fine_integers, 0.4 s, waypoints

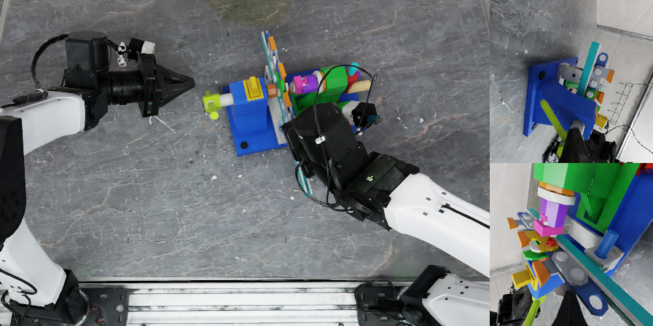R 304 -90 131, 71 27 -65, -54 -38 -75, 0. L 400 104 107, 27 -90 -34, 31 -25 92, 0. Camera 3 6 815, 32 -1 -95, -1 -100 1
30434,-9040,13093,-20680,11928,-6966,0,40035,10401,10737,18539,4844,437,0

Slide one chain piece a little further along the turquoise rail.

30772,-8901,13198,-20584,11897,-7036,0,40014,10394,10746,18536,4831,430,0
